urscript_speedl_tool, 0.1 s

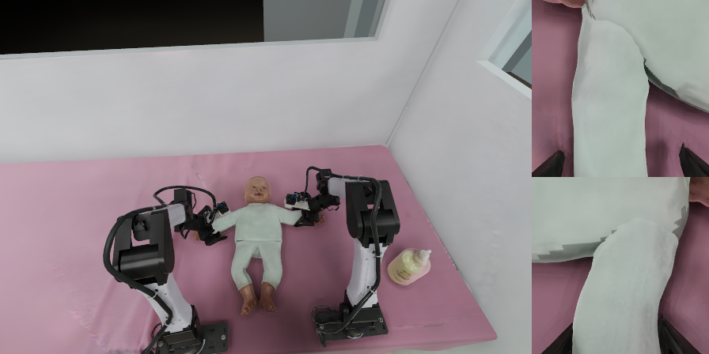R 103 802 467, -64 77 -1, -1 1 100, 64. L -193 802 427, 53 80 28, 45 1 -89, 91. Camera 828, -1 76 64, 100 2 0

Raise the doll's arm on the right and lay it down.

speedl(in_tool([0.020, 0.002, -0.056, -0.06, -0.93, -0.03]), a=5) # right
rq_move(189) # right
speedl(in_tool([0.000, 0.000, 0.000, 0.00, 0.00, 0.00]), a=5) # left
rq_move(1) # left
